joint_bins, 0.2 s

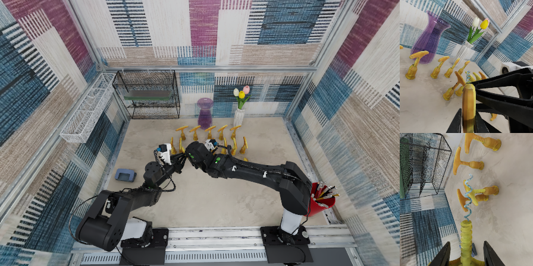R joints 58 106 81 -11 24 96, 334 109 195, 72 42 -55, -38 -42 -82, 35. L joints -17 76 14 61 25 -33, 317 132 191, 74 -68 -3, -55 -62 56, 12. Camera -113 60 883, 63 0 -78, -1 -100 -1

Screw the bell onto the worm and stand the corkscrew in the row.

130 118 123 118 133 126 100 128 128 128 128 127 128 0
